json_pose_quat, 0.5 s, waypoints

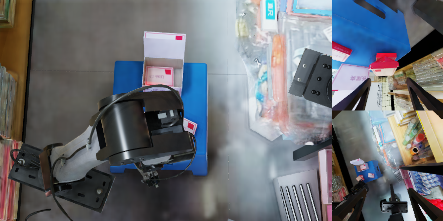R 277 -175 783, 46 0 -89, -1 -100 0, 92. L 158 146 348, 32 38 -87, -71 70 4, 77. Camera -9 0 1459, 22 7 -97, 34 -94 1
{"right": {"position": [0.277, -0.175, 0.783], "rotation": [0.000, 0.972, -0.003, 0.234], "gripper": 0.092}, "left": {"position": [0.158, 0.146, 0.348], "rotation": [0.229, -0.368, 0.893, 0.118], "gripper": 0.077}}

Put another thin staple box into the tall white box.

{"left": {"position": [0.166, 0.140, 0.318], "rotation": [0.241, -0.375, 0.891, 0.085], "gripper": 0.078}}
